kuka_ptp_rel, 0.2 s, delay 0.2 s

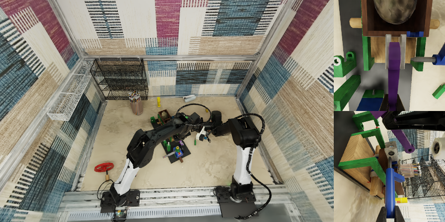R joints 6 124 56 39 -77 -108, 397 -103 84, 10 99 -11, 20 9 98, 11. L joints -52 126 112 -71 -14 -76, 308 -20 101, 23 10 -97, 41 -91 1, 7. Camera -111 61 889, 62 -2 -78, -3 -100 0

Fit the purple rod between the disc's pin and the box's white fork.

R: GRIP(0.0)
L: PTP_REL {A1 -0.02, A2 0.00, A3 -0.10, A4 0.10, A5 -0.01, A6 -0.10}
L: GRIP(0.0)
